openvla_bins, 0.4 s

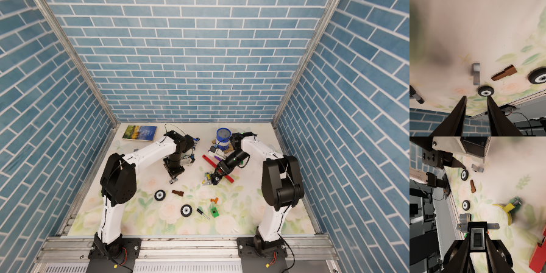R 53 183 735, -69 66 31, 36 -5 93, 25. L -164 195 777, -22 73 65, 56 64 -53, 34. Camera 801, 1 -64 -77

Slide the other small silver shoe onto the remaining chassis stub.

128 128 128 128 128 128 0 126 135 137 128 128 128 97
